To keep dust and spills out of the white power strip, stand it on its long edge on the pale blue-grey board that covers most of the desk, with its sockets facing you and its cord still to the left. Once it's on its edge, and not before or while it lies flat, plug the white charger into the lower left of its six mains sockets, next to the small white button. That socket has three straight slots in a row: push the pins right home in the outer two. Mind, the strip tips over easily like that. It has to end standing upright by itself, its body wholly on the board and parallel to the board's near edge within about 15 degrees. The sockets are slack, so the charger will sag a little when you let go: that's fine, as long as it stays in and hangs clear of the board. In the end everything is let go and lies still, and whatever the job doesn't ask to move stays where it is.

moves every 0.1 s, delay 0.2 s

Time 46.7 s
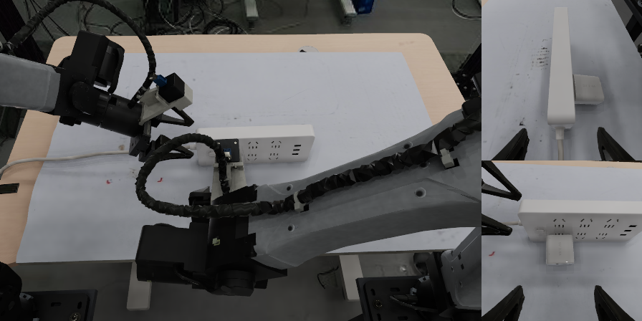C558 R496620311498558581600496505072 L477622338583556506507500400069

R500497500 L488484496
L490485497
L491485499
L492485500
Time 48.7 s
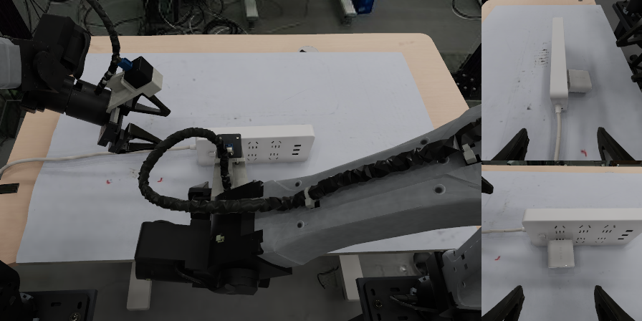C558 R496618312497557582600498505072 L469614337584554504505500400069

hold
hold
hold
hold
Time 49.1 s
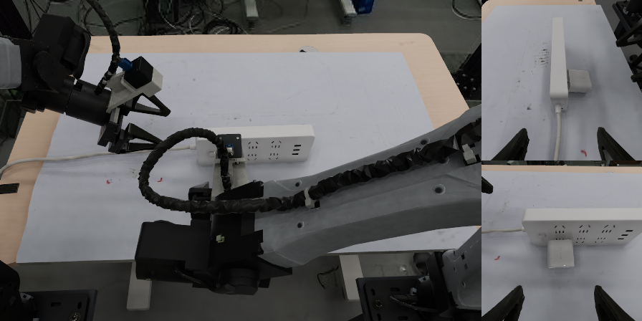C558 R496618312497557582600498505072 L469614337584554504505500400069

hold
hold
hold
hold
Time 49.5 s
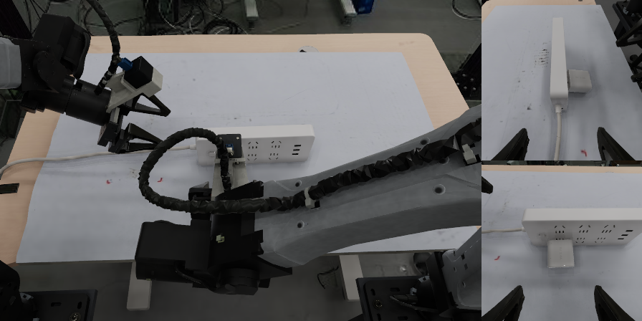C558 R496618312497557582600498505072 L469614337584554504505500400069

hold
hold
hold
hold
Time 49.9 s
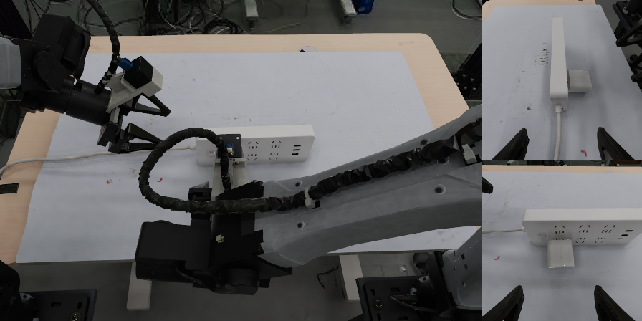C558 R496618312497557582600498505072 L469614337584554504505500400069

done
